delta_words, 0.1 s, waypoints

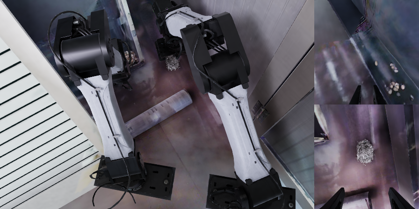R -24 782 495, -4 98 19, 97 -1 23, 69. L -319 793 397, -75 65 12, 4 -13 99, 19. Camera 912, -10 93 37, 99 11 0

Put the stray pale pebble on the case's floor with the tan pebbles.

done
